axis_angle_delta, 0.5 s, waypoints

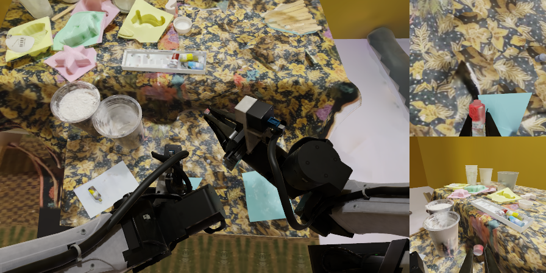R 277 11 171, 68 73 4, 74 -68 -1, 11. L 180 91 16, 54 -5 -84, -9 -100 -1, 12. Camera 71 40 562, 39 -3 -92, -3 -100 2

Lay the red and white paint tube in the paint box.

right gripper: 0.5
left position: -1.0 3.1 4.2; rotation: -0.65 0.68 -0.33 10.3; gripper: 0.9
